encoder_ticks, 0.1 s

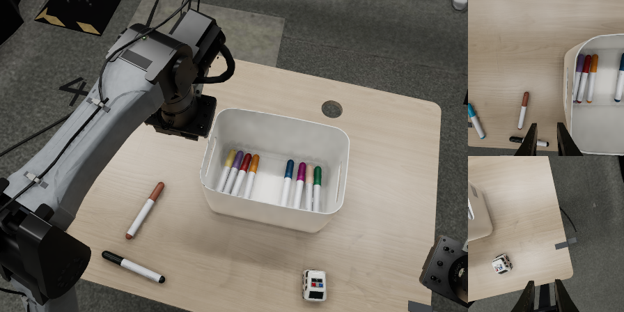R joints -14 72 79 -76 -1 -2, 255 -289 234, 36 -8 -93, -20 -98 1, 22. L joints -15 111 114 -82 -5 -16, 393 140 198, 20 4 -98, 4 -100 -3, 22. Camera 61 -35 807, 44 12 -89, 27 -96 0
1894,2863,2952,1185,2042,2029,22,1880,3314,3349,1113,1991,1863,22

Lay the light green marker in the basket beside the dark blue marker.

1894,2863,2952,1185,2042,2029,21,2024,3242,3281,1131,2043,2058,21
